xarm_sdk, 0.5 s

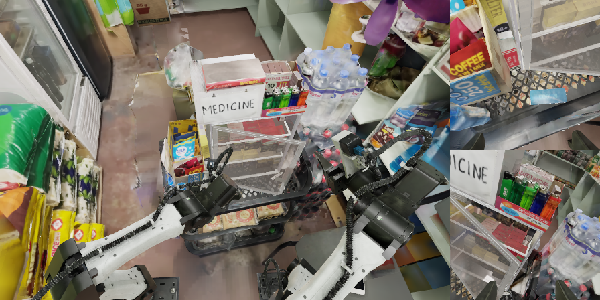R 235 -265 425, 92 33 -21, 39 -86 32, 51. L 257 16 179, 66 -8 -75, -15 -99 -2, 73. Camera -84 -4 901, 57 -3 -82, -4 -100 1
right.set_servo_cartesian([235.3, -265.1, 424.9, 123.3, -67.2, 78.7])
right.set_gripper_position(457)
left.set_servo_cartesian([256.8, 16.0, 179.4, -178.2, -41.3, -9.6])
left.set_gripper_position(660)

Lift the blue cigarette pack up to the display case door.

right.set_servo_cartesian([227.1, -239.8, 452.9, 96.1, -65.2, 110.6])
right.set_gripper_position(449)
left.set_servo_cartesian([269.3, -8.3, 154.6, -179.4, -45.5, -7.5])
left.set_gripper_position(655)
